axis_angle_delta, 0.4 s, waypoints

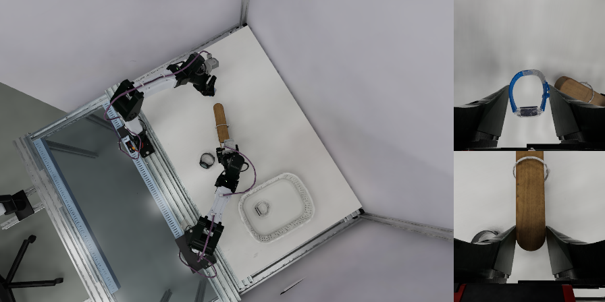R 341 37 83, 29 81 -51, 94 -34 -1, 49. L 416 325 87, 58 -27 -77, 13 -90 41, 66. Camera 246 -106 1397, 7 10 -99, 86 -51 1

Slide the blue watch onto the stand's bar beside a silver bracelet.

right gripper: 3.8
left position: 0.2 -0.9 0.5; rotation: -0.35 0.70 0.62 25.8; gripper: 5.1
